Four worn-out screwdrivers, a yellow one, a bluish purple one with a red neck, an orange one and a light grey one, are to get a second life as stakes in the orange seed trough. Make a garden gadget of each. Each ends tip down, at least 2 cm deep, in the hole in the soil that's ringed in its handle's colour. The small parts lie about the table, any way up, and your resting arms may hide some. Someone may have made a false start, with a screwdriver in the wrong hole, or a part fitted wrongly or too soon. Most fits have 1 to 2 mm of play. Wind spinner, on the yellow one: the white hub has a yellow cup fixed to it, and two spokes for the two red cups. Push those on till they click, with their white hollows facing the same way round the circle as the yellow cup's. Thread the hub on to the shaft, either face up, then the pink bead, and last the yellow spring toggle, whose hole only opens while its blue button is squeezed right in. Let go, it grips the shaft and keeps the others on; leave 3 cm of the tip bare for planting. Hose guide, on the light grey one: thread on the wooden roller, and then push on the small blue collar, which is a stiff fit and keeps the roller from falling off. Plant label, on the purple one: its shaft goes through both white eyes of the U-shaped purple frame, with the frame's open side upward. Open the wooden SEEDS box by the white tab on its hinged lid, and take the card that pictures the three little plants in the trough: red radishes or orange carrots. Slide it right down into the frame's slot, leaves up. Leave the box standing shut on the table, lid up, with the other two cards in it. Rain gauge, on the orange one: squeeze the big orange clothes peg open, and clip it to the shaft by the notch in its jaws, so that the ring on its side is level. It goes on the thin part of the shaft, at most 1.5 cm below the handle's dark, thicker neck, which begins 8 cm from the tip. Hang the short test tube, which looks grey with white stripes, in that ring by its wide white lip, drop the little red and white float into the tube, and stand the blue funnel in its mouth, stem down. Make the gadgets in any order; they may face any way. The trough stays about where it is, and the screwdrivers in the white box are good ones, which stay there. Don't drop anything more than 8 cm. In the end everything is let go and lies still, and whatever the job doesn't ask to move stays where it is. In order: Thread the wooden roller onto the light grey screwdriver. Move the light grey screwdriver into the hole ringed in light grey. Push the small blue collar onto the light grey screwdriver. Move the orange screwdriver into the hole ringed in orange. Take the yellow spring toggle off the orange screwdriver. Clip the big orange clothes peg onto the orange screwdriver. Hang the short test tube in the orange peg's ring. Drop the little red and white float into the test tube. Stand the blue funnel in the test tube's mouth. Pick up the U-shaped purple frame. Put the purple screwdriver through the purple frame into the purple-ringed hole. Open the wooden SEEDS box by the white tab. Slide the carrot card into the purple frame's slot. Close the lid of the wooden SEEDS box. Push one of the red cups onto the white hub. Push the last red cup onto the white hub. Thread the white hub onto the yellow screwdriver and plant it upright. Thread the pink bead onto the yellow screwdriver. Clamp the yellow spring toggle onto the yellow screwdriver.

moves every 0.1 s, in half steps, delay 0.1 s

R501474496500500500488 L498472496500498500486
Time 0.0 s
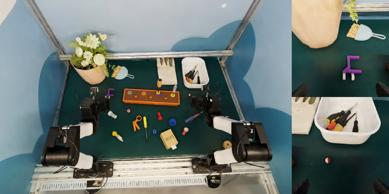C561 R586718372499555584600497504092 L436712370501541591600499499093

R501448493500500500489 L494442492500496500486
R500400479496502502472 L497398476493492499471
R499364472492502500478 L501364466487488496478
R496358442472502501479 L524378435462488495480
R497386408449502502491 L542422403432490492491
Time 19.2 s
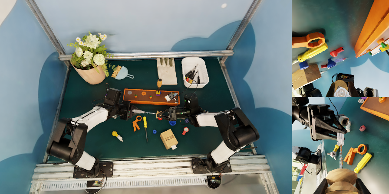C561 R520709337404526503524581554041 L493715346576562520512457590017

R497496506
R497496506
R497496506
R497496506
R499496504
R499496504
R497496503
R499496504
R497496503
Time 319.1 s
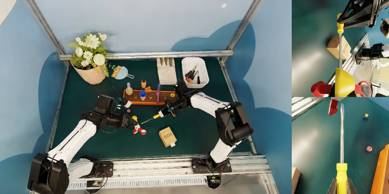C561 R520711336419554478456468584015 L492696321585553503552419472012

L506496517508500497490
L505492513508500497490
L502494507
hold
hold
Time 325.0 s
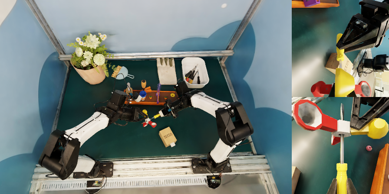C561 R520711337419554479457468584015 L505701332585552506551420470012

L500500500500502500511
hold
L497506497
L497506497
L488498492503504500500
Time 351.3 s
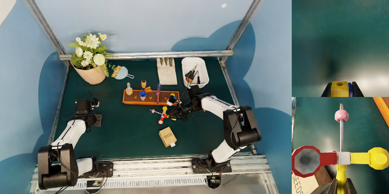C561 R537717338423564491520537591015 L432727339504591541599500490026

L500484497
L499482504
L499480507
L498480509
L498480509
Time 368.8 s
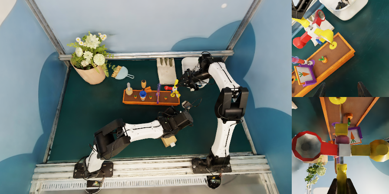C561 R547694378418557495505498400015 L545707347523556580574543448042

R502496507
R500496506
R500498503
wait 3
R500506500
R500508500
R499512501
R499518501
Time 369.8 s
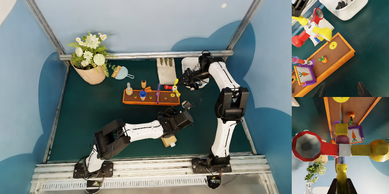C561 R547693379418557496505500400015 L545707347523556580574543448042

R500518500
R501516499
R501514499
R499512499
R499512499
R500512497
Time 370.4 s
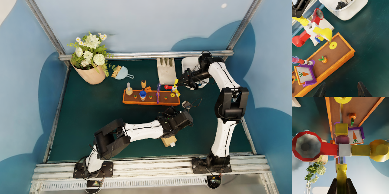C561 R547694380418557497505501400015 L545707347523556580574543448042

R501510499
R500508500
R500504500
R500504500
R500504500
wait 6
R499504499
R496506499
R496506499
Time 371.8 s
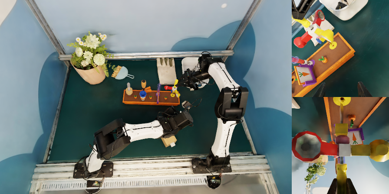C561 R547695379418557496505500400015 L545707347523556580574543448042

hold
hold
hold
hold
hold
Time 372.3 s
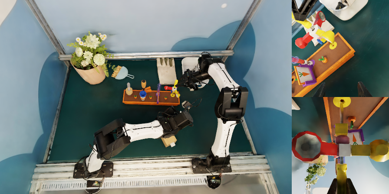C561 R547696379418557496505501400015 L545707347523556580574543448043

R499504499
R499508499
R499512499
R500514500
R500516500
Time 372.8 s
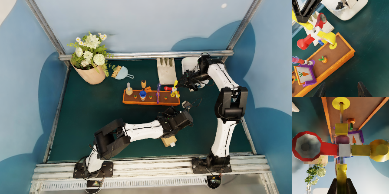C561 R547697379418557496505500400015 L545707347523556580574543448043

R500518500
R500514500
R500508500
hold
hold
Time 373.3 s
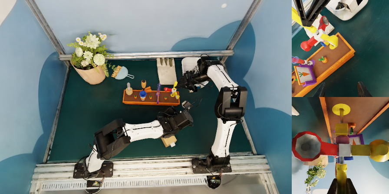C561 R547700379418557497504501400015 L545707347523556580574543448043

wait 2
R500510500
R500518500
R500524500
R499528501
R499522501
R499516501
R499512501
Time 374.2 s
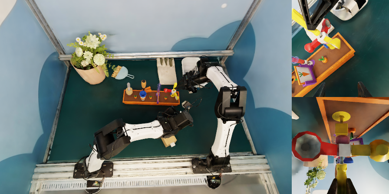C561 R547702379418557497504501400015 L545707347523556580574543448043

R499510501
R500510500
R500510500
R500508500
R500506500
hold
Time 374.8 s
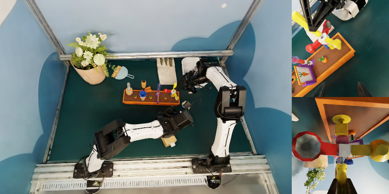C561 R547704379418557497505501400015 L545707347523556580574543448043

hold
R500502500500500500517 L477498495497502494500
R500500500500500500517 L454496491492504488500
R513494501506496500514 L406482485490504478500
R526486502511494499500 L373450488493502466500
R558478499517488491500 L360422494496500453500
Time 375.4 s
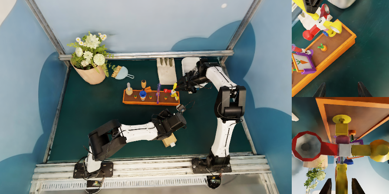C561 R547704379418557496505501400030 L534712344524560576573541445043

R586468500522484482500 L368414494499502448500
R598470481547470467500 L373426488498506449500
R593478454564456453500 L375438483495508452500
R567484426583440441500 L373444482496508456500
R551468420604430433500 L370446482498506460500
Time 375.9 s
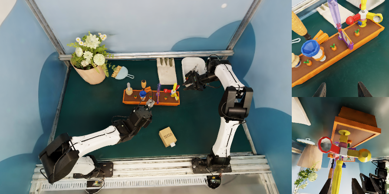C561 R560702377426567499519519404030 L502700343536555576583518447043

R541460431621424429500 L383456483498504469500
R533462449631424427500 L394472482499502477500
R527470465632424426500 L424492482496504486500
R521474473632426423500 L443508483494502492500
R510468483635428423500 L474512484494506497500
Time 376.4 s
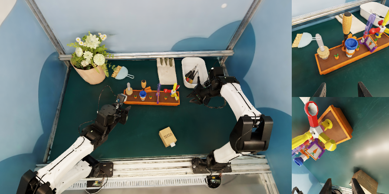C561 R563699356451584520568552449030 L477689344539545580589503455043

R501460487638430423500 L492512485496508499500
R485450489638434428500 L502512486497508500500
R473440491636440434500 L502508489499506499500
R463436496622448449500 L498506490
R457430499609458461500 L500506492
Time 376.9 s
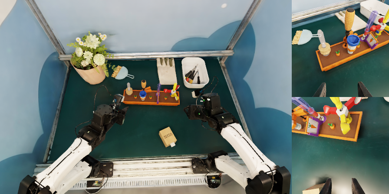C561 R556700339460569560591526531030 L475690343541547578588501453043

R467432510587472476500 L498504493
R474436514570482485500
R491440524549496493500
R501446525537502498500
R504448525528506501500
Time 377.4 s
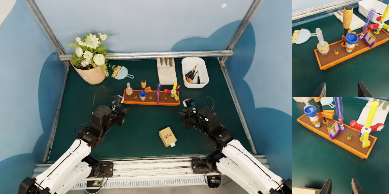C561 R550697337454554571586505552030 L475691342542547577588500452043

R505454521524506503500
R507458520521506503500
R505460518520506502500
R505466515517504502500
R503476511511504502500
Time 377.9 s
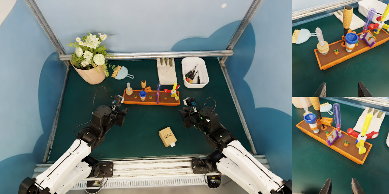C561 R550694339455549575586501551030 L475691342542547577588500452043

R502486507507502501500
R502494504
hold
hold
hold
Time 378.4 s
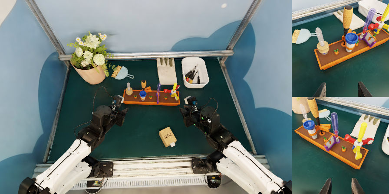C561 R550691340456545578587499550030 L475691342542547577588500452043

hold
hold
hold
hold
hold
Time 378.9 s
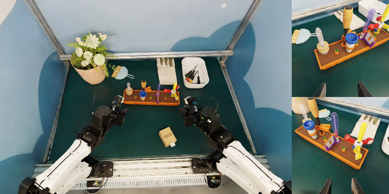C561 R550691340456545578587499550030 L475691342542547577588500452043

hold
hold
hold
hold
hold
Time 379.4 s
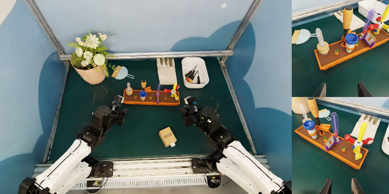C561 R550691340456545578587499550030 L475691342542547578588500452043

done
